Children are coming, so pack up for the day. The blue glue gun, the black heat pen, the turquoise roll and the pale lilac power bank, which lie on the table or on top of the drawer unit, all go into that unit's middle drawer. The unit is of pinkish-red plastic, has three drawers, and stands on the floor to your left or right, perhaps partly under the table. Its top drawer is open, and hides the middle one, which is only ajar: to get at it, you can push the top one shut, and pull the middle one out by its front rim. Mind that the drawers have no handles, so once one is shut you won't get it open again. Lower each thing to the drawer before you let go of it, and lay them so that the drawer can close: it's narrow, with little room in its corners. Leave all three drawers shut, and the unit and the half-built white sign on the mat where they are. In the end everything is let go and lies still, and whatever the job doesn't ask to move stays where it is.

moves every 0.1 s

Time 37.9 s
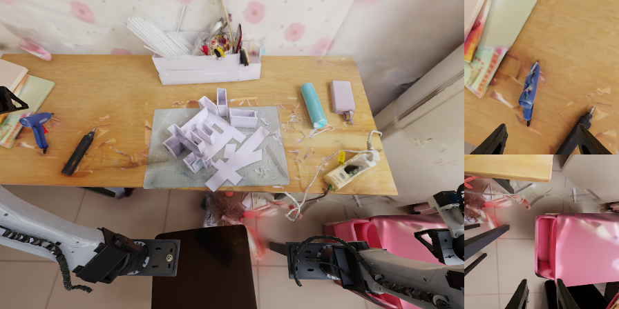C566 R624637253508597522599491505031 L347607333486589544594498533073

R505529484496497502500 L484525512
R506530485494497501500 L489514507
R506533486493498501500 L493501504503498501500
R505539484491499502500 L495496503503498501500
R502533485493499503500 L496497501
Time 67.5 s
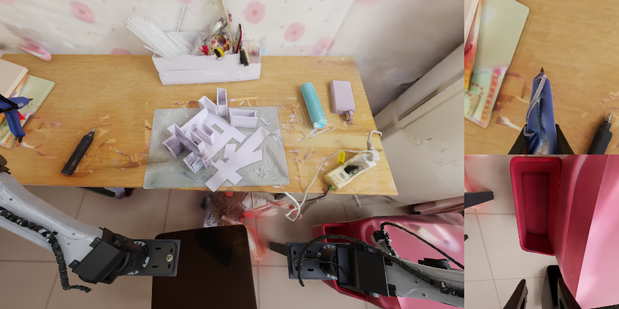C566 R626693228510600498599490505033 L339611339495587548599496516025

hold
R504494507504502502539 L515499500498501497490
R509489515508505503539 L530497501496501495490
R513483521512507505522 L543495501495501492490
R508485520511507505500 L540493502495500493490
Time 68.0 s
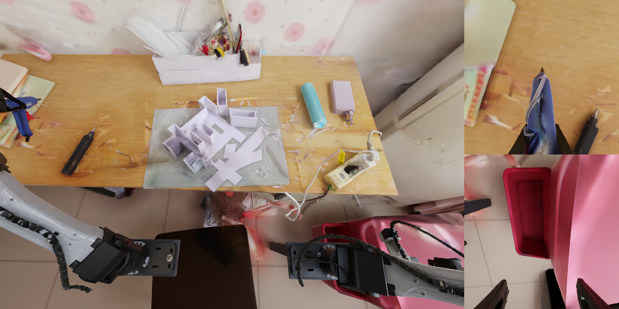C566 R633690231511599504599489502072 L347610340500589546599493514025

R501484521512508508500 L539492500495499492490
R495482524513509511500 L540495497494498491490
R497478527514509512500 L546498495492498489490
R499480523512508510500 L538500494493498491490
R497477523512508511500 L540498496493499491490
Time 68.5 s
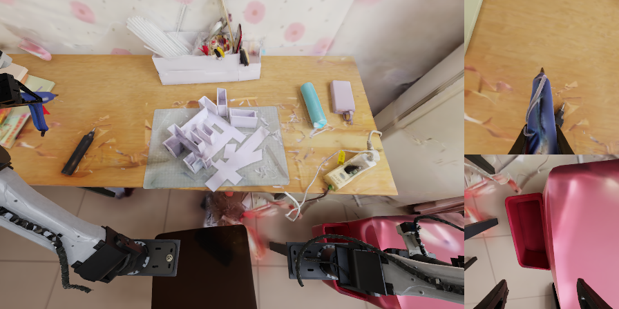C566 R637683239506598516600495492072 L362607341508590542598485514025

R493475524513509513500 L542498496492499490490
R494471526514510513500 L547498495492499489490
R495474522512509511500 L540499495493499490490
R494472523512509512500 L542498494492498490490
R492469524512509514500 L543497495492498489490
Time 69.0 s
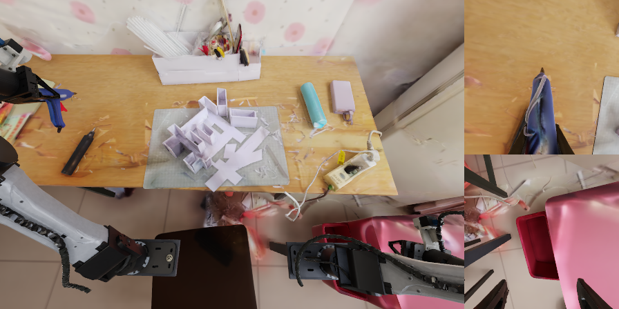C566 R639673247500596529598505483072 L376605342515592537596478515025

R493464527513509514500 L549497494492498488490
R494468523511508512500 L542499494493499489490
R491466522511509513500 L544498494493499488490
R489464523511509515500 L545497495493499488490
R489458525512510515500 L551497495491499487490
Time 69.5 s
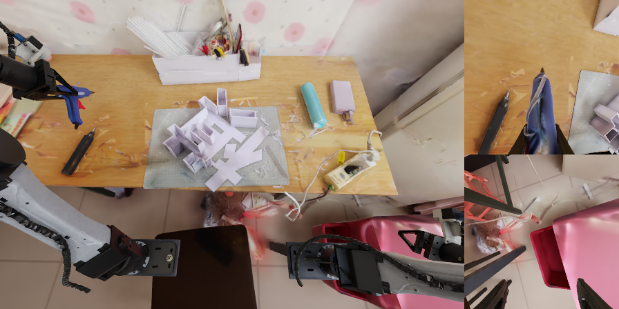C566 R640661254493591540595518476072 L391603343524592531594470516025

R491464522510508513500 L543497494492499488490
R489462521510508514500 L545497494492499488490
R486461521510509515500 L545496493492498487490
R486456523510509516500 L550495493491498487490
R487461520509508513500 L542496493492498488490
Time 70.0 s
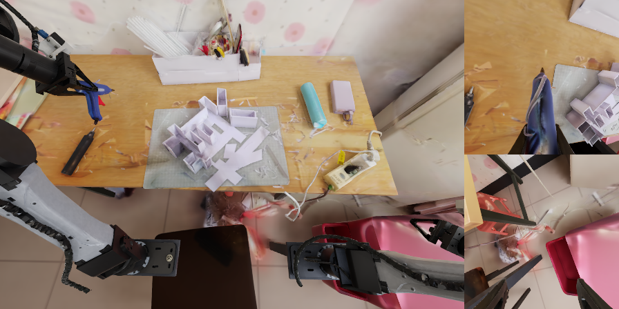C566 R639648262487586549590531470072 L407600344532591527591462517025

R487460521508508514500 L545497493492499488490
R484460522508509515500 L546497492491498487490
R484456525508510516500 L550496492490498487490
R486462521507508514500 L542496493491498488490
R485462522507509514500 L544496493491499488490
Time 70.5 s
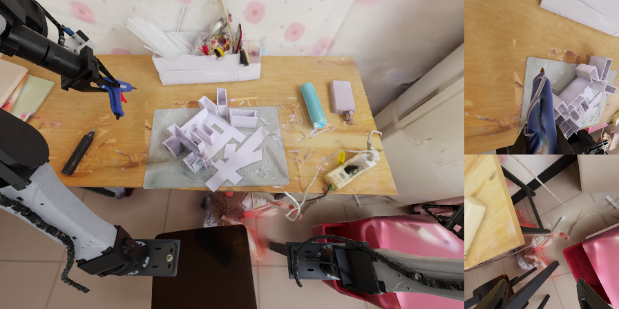C566 R636635270481580557583544465072 L423599345542588522587454518025

R484462523507510516500 L544496492490498487490
R482458527507511517500 L549496493490498487490
R486463523506509514500 L541496492491498488490
R485464525505510514500 L544496492491499488490
R483465526504511515500 L544496492490498488490
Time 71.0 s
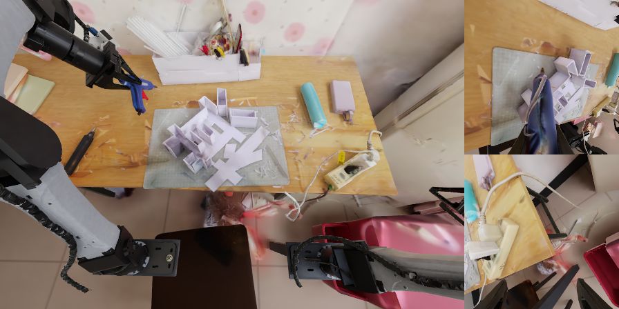C566 R632623278476574562572557460072 L438597346550585517582447521025

R481462530505512516500 L549496492489498487490
R485466525504510513500 L541497492490499489490
R485468526504511514500 L542498493490499488490
R484470528503511515500 L543498494490498488490
R481468533503512516500 L547499495489498487490
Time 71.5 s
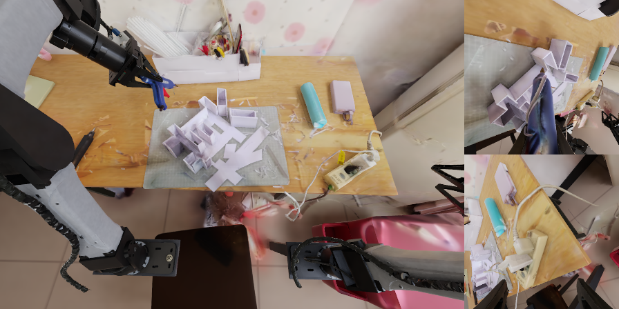C566 R625613289473570567559567454072 L453595345559580512577440524025

R484472527503510513500 L540500495490498489490
R485474527503511513500 L542501496490499488490
R485477529502512514500 L542503497489499488490
R481478534502512515500 L547504497488499487490
R484482529502510512500 L539506498489499489490
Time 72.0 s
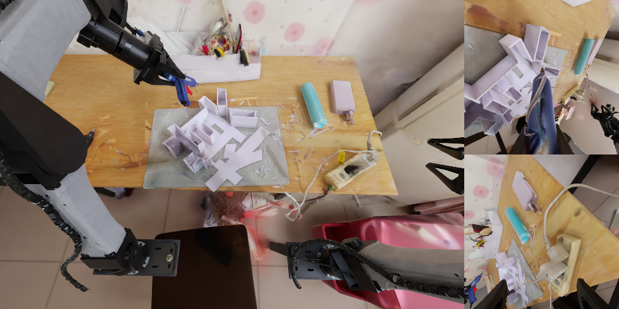C566 R617604301470565570544574449072 L470592345567574507570434527025

R482483526502510513500 L541508499488499489490
R480483526502510514500 L542510500487498489490
R474482529502510516500 L547512501487499488490
R480484525502508513500 L539513502488499489490
R480482523503508513500 L541514501487499489490
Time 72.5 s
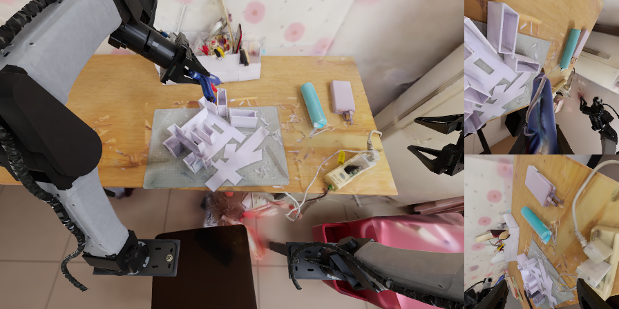C566 R607599311466561572527580446072 L485591345574567503563429530025

R478482522502508515500 L542514502487499489490
R471481524502507516500 L547515502486499488490
R477482520503505513500 L539516502487500490490
R477481518503505514500 L541515501487500490490
R476481517502505515500 L542514502487500490490
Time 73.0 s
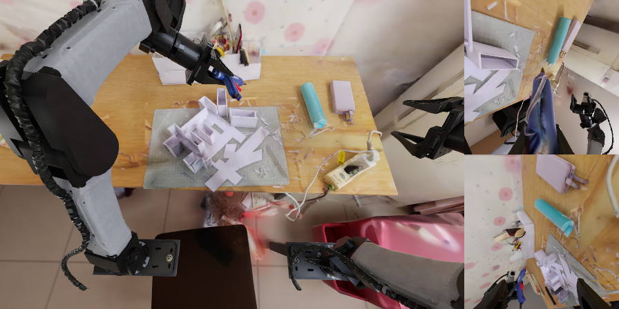C566 R596593318461554574510583444072 L500592345580559499556425535025

R469480518502504516500 L547512503487500489490
R475481515502503513500 L539512503489500490490
R476481512502503514500 L541510504489500490490
R475481512501503515500 L542508505490500489490
R469480511501502516500 L548510506489500488490
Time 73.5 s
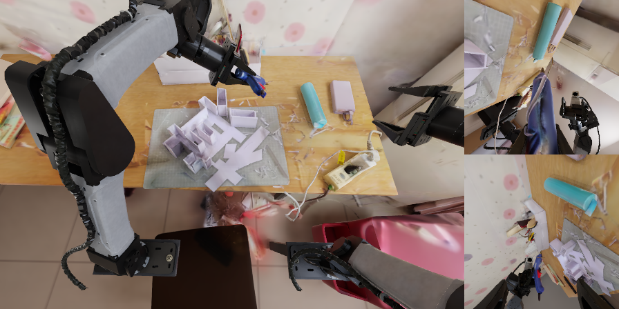C566 R583588322453548574493582443072 L515592345586551495548423541025

R475482510502501513500 L540511505490500490490
R476481508501501513500 L542510504490501490490
R475481507501501514500 L543509505490501490490
R469480506500500515500 L547511506489501489490
R475482505501500513500 L540511506491501491490
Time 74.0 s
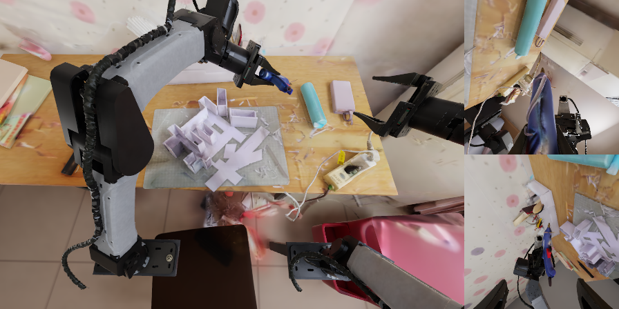C566 R571582324445540573479578441072 L531593346591541492540422547025

R488486505502501508500 L541508505492501490490
R498492505502501504500 L543504507492501489490
R502495504 L547503508493501488490
R502496504 L541506507493501490490
R502496504503500499500 L537508504493502491490
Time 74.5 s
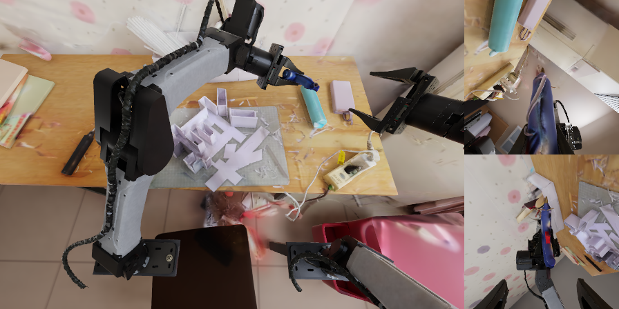C566 R568580324443538573474576441072 L547593346594531489532421553025

R502496504503500499500 L531507505494501492490
R502497503503500499500 L528506506495501493490
R501498503 L524506506496501494490
R501499502 L522507505497502495490
L519509503497502496490
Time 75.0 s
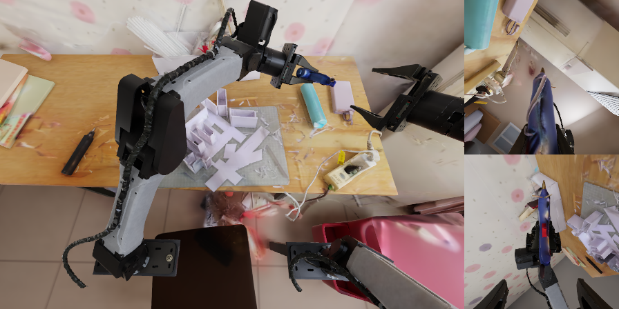C566 R569579325444536574475578443072 L555592347596524489526421556025

L516511503497502497490
L514513502497502497490
R500502500 L514513503497502497490
R500502500 L514513503497502497490
R500502500 L513513502498502498490
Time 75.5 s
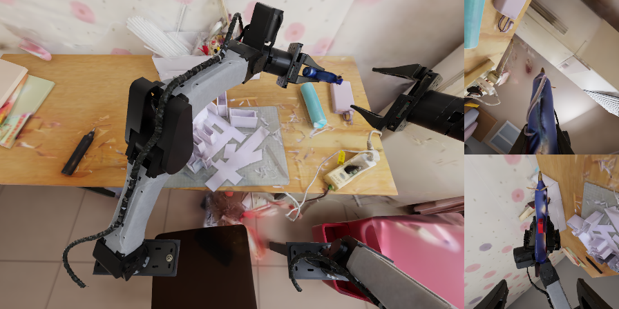C566 R569578325444536575475578443072 L559592348597521488524422558025

L510513501
L507513501
L506513502
L505514502
L504513501
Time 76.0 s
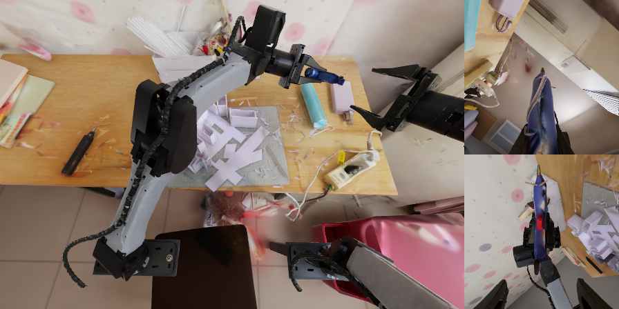C566 R569579325444536574474578443072 L560593348597520487524422558025

L502509500
L502503499
L501498499
L500497500
L500497500
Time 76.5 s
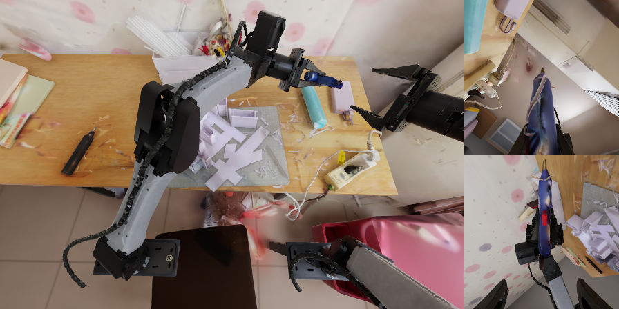C566 R569579325444536574474578443072 L561595348597520486524422558025

hold
hold
hold
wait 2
R490506510
R482510519
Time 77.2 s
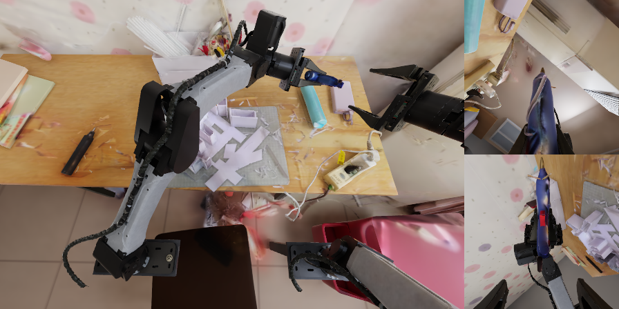C566 R566580326442536573475577442072 L561595348597520486524422558025

R480512524
R487508526502503499500
R494504525503504498500
R496501522504504497500
R499499518503504497500
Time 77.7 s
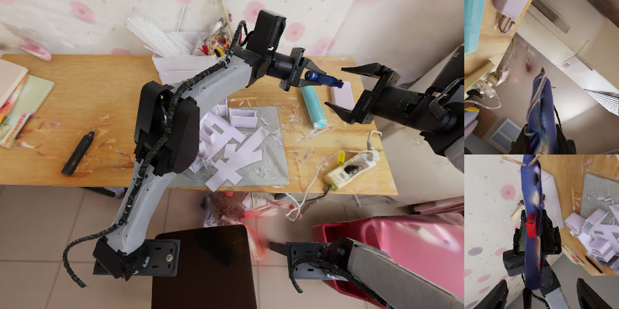C566 R559585334440537571475576440072 L561595348597520486524422558025

R500499515503504498500
R500499513503504498500
R500500512502503498500
R500501511502503498500
R500500511502503498500
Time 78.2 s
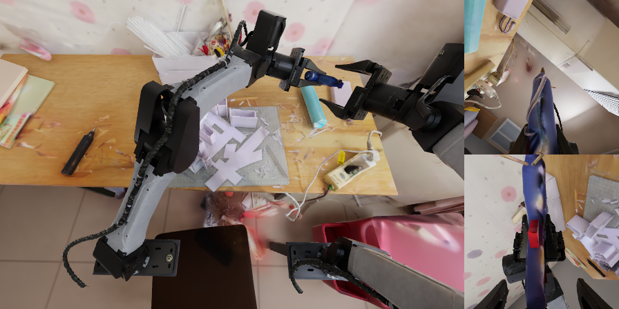C566 R557586337442537572475576441072 L561595348597520486524422558025

R499500511502503498500
R499500510502502498500
R502499508502502499500
R504498506502502499500
R504497505503502498500
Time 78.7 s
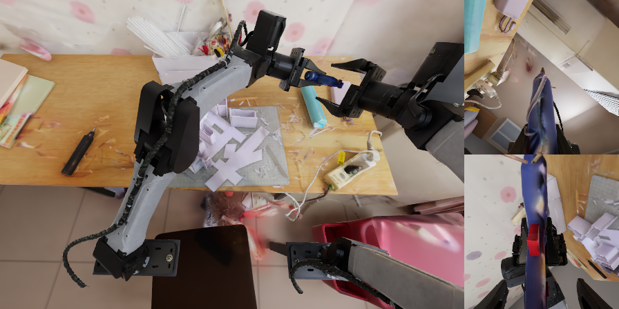C566 R556587339442537572475576441072 L561595348597520486524422558025

R504497504502502498500
R504497504502502498500
R503498503
R502497503502501499460
R501498502501501499460
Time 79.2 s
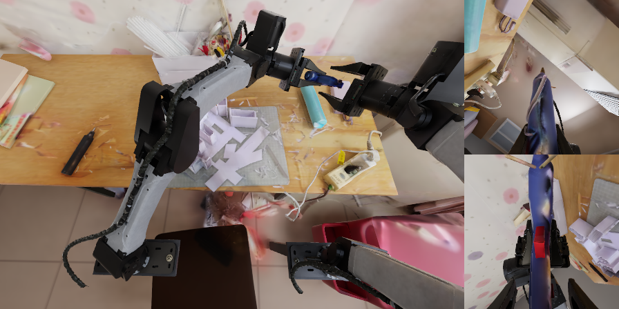C566 R557587340443536574475578442044 L561595348597520486524422558025

R501499501501500500460
R500499500500500500467
R500499500500500500476
R500499500500500500480
R500499500500500500480
R500499500500500500480
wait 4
L500500500500500500539
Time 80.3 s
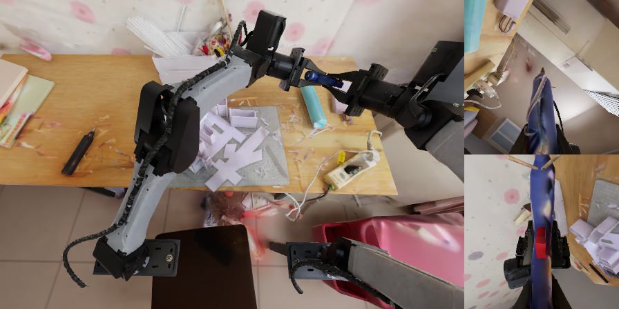C566 R557587340444536574475578443021 L561595348597520486524423559028

L500500500500500500539
L500500500500500500531
R499498500
R499497500
R499497500
R499497500
R510494491502500498490 L485497502
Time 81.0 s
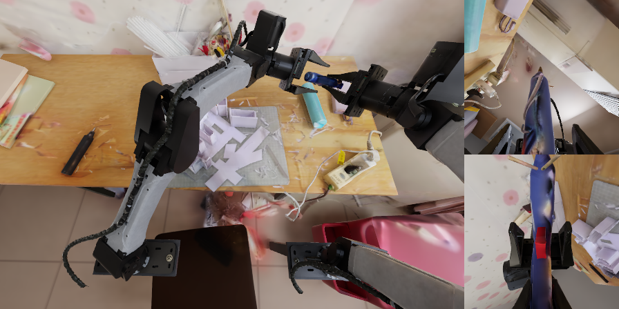C566 R557587340444537574475577442021 L561595348597520486524423559062

R522491481502500497490 L471494504
R530487472503500495490 L460491503
R525485474504500495490 L463487505
R522490479505498491490 L460488502503501500500
R523497485505497488490 L460493495504502503500
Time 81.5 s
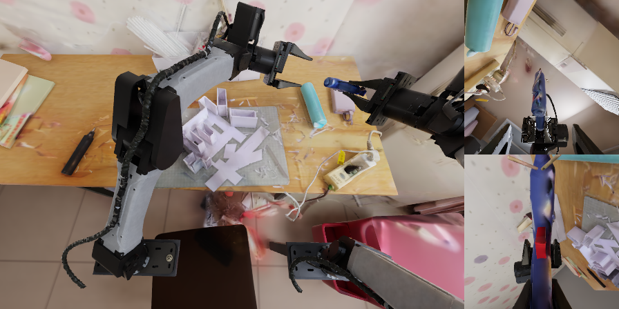C566 R568586333450540577476579443021 L548593351597520488524422558062

R531503486505498485490 L456499491503503505500
R526503490505499487490 L466501491502503504500
R525506490504498486490 L463504490504504506500
R527508490503498484490 L460509485505504508500
R533511488503498482490 L455511482505505510500
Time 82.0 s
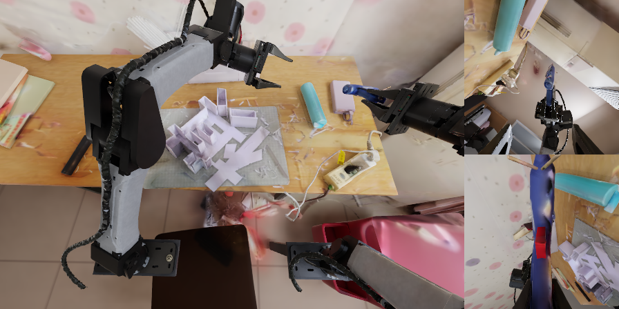C566 R580589329458545579489584446021 L535593350595527487530420552062

R528508490503499485490 L462507484504504508500
R527510488502498485490 L461507484505504509500
R528510486501498483490 L460509482506504510500
R533513484500498482490 L455509481507504511500
R528510486500499485490 L462507485506503510500
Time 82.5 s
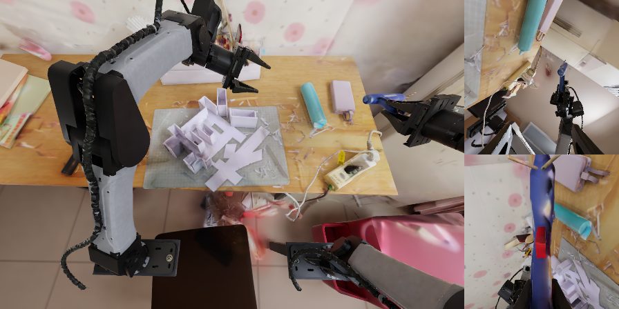C566 R593593324469551580503585447021 L520594346592537487539418543062

R527510484500497484490 L460509484505503511500
R527511480499496483490 L458513482505503512500
R532512477499496482490 L453514480505504513500
R526510481499497485490 L460511483504503511500
R523511479498496485490 L460510483504503511500
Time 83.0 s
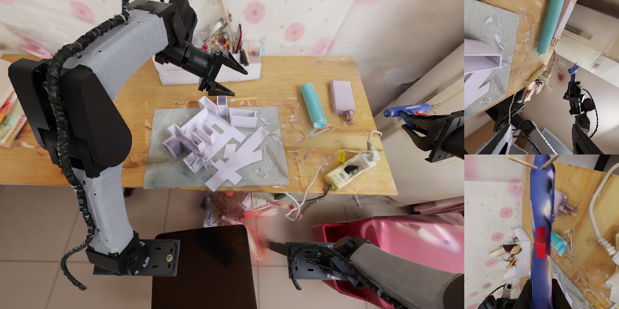C566 R605597317479557579518582446021 L505596344588547489548419534062

R523511475497495484490 L459512481504504511500
R527512471497495483490 L454514479504504512500
R523510475497496486490 L461511483503503511500
R519511474496494486490 L460511482503503511500
R519511471496492486490 L460510481504504511500
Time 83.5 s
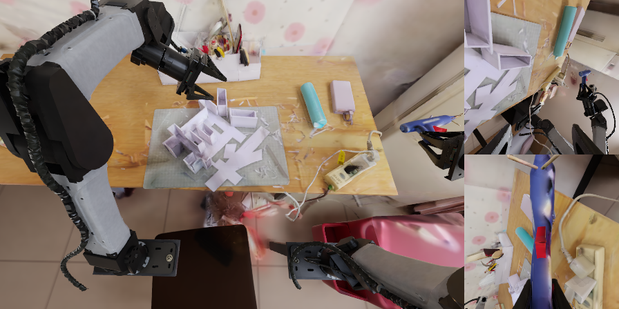C566 R615601308488563577534575443021 L491598342582557492557422525062

R522512465495492485490 L456512478504505512500
R518510470496494488490 L461510481503504511500
R512511469495492488490 L461510481503504511500
R510510466495490488490 L460511479503505511500
R512511461494490487490 L455512478503504512500
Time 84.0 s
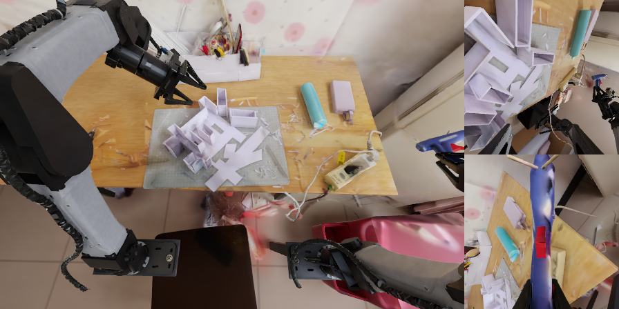C566 R625606295496569572549564441021 L476600339575566497566426516062

R510510466495492490490 L461510480502504510500
R505511466495490490490 L462509480502504511500
R502512464495488491490 L462510479503505511500
R502513459494487490490 L457511477503505512500
R500511466495489492490 L462510479501504510500
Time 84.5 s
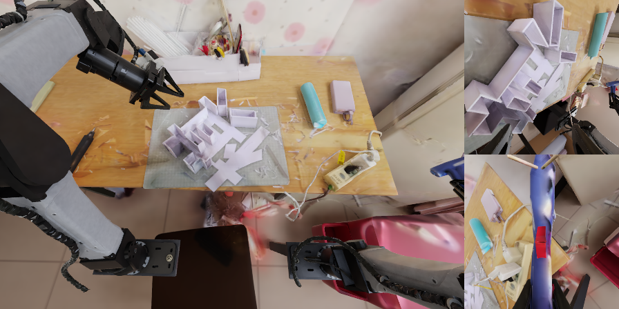C566 R631610280502575566562551440021 L461603336567574502574433508062

R496514468495487493490 L462510480502504510500
R495518467494486493490 L462511478502505510500
R496522463494485493490 L457511477502505511500
R495519469495488495490 L464509480502504510500
R493522472495487496490 L464509480502505510500
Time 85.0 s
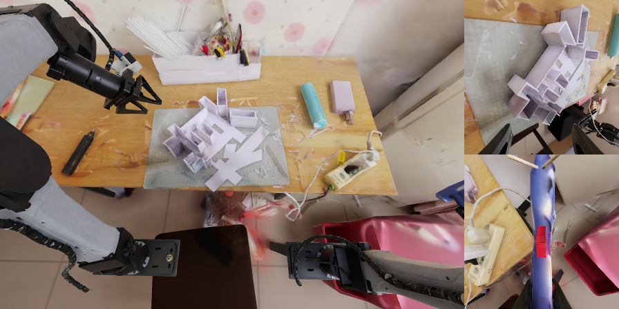C566 R634617266506580560575536445021 L446605333559581507581441501062

R491526473494486496490 L464510479502505510500
R491532470493486496490 L458511480503505511500
R490529474494489498490 L464510482502504509500
R489532476494488498490 L465510482503505509500
R489535478494487497490 L464510481503506510500
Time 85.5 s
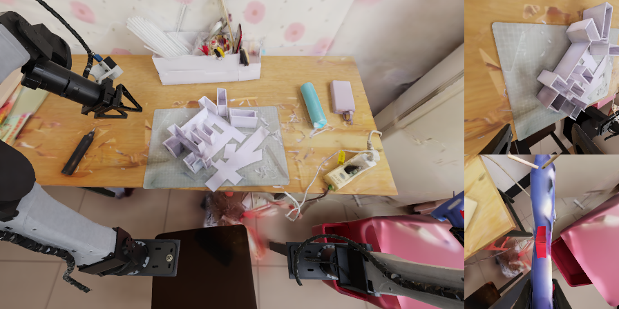C566 R636626255506585551585522452021 L431607330550586513587450494062

R488541476493487497490 L459511480504505511500
R488535480494490499490 L466509482503505509500
R489535481494490499490 L467509482503505509500
R490537482493489498490 L466509482503506509500
R488544480492489498490 L460511481503505510500
